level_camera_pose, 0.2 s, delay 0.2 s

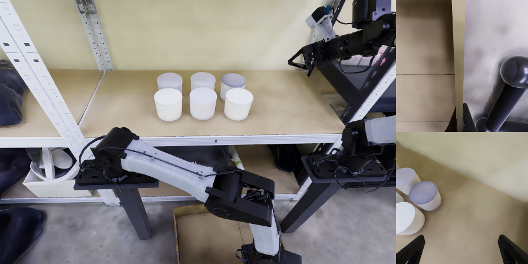R 335 301 621, -46 60 66, 82 0 57, 94. L 209 853 164, 0 100 -1, 13 0 -99, 5. Camera 970, 2 72 69, 100 -3 0
R584575405454560566582500557094 L552713291500600499513500401005

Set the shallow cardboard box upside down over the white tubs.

R584575405454560566582500557095 L552708290503600504514503401000
